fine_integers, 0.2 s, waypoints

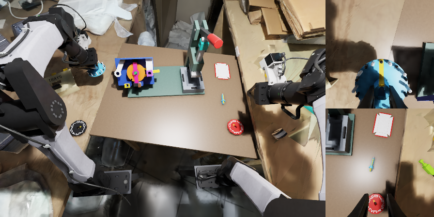R 266 -336 179, 52 1 -85, 5 -100 1, 28. L 465 283 112, 29 -6 -96, 7 -99 8, 21. Camera 32 10 599, 41 -4 -91, -6 -100 1
26585,-33606,17870,30203,741,8560,2849,46477,28349,11221,30339,1215,4438,2143

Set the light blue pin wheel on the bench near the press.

27449,-33581,16216,29686,-214,8926,2908,42404,26114,11669,30326,2469,3367,0
